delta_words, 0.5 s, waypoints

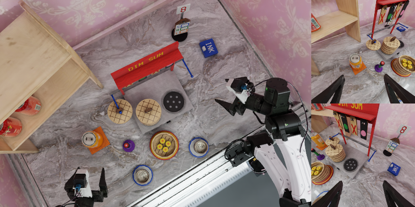R 237 901 207, -75 50 44, 49 -2 87, 79. L -215 903 -67, 2 50 87, 100 0 -3, 79. Camera 1144, 0 98 18, 100 0 0

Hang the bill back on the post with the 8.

R left 1 near 12 tipnear 1 ccw 2 open 1 L right 0 open 1
